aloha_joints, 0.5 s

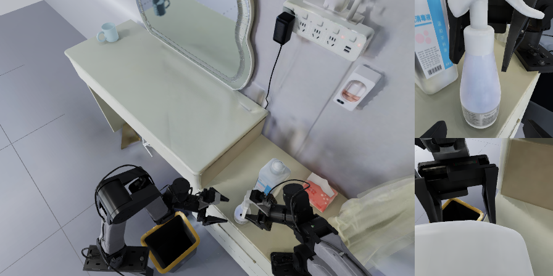R joints 23 37 14 -17 -39 -29, 155 -124 109, 30 81 -51, 94 -35 0, 54. L joints -50 112 26 71 45 10, 157 -53 75, -11 -97 -20, -99 11 1, 72. Camera -117 -2 932, 56 2 -83, 3 -100 0
[-0.864, 1.956, 0.449, 1.244, 0.793, 0.175, 0.78, 0.393, 0.644, 0.250, -0.303, -0.673, -0.498, 0.58]

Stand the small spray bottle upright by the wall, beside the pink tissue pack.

[-0.864, 1.956, 0.449, 1.244, 0.793, 0.175, 0.78, 0.438, 0.682, 0.249, -0.236, -0.632, -0.451, 0.59]
